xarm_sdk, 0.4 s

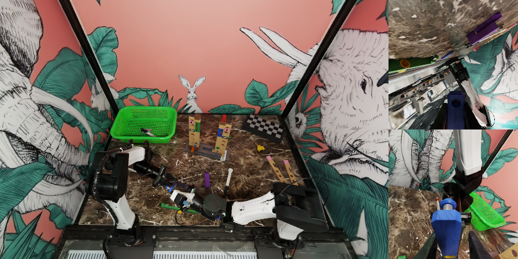R 144 132 206, 53 85 -1, 75 -47 46, 38. L 203 140 110, -27 -87 -41, 76 -46 46, 19. Camera -122 54 879, 64 0 -77, 1 -100 1
right.set_servo_cartesian([144.3, 131.5, 205.8, 91.4, -62.5, 146.7])
right.set_gripper_position(343)
left.set_servo_cartesian([202.6, 139.6, 110.5, 131.7, 51.8, 17.5])
left.set_gripper_position(173)

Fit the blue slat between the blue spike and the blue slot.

right.set_servo_cartesian([144.6, 133.2, 197.3, 93.4, -62.7, 145.5])
right.set_gripper_position(337)
left.set_servo_cartesian([202.4, 139.6, 110.5, 131.8, 51.9, 17.6])
left.set_gripper_position(0)
